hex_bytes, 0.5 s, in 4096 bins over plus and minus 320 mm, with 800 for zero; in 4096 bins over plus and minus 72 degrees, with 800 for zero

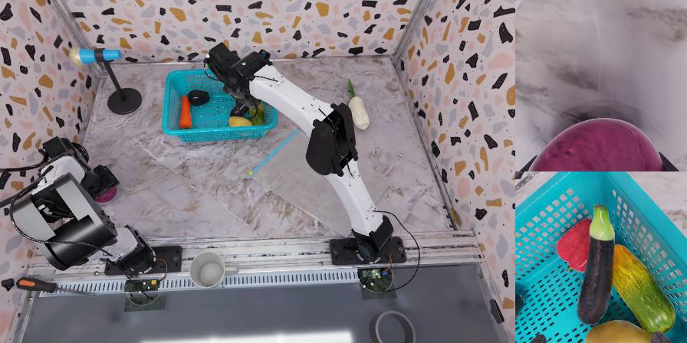R -29 683 632, 8 80 60, 85 25 -46, 60. L -453 815 371, -13 97 22, 74 -5 67, 67. Camera 842, 0 88 47, 100 0 0

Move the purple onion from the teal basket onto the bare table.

7FF7FE8238017FB7F05738048007FF80180380700C
